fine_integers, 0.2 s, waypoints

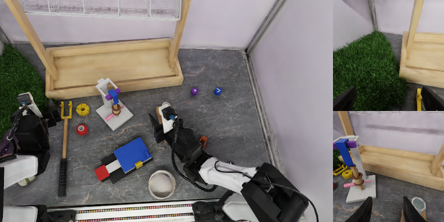R 329 -73 152, 86 47 -18, 48 -88 0, 45. L 383 356 106, 89 33 -31, 33 -94 -5, 90. Camera 5 -6 865, 42 -13 -90, -6 -99 11
32857,-7316,15233,-21265,-5390,-17752,4470,38327,35557,10573,-23419,-3601,-16767,9040

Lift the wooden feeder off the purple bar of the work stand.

32428,-3199,16529,-19501,-5781,-18372,4449,38327,35557,10573,-23419,-3601,-16767,9040
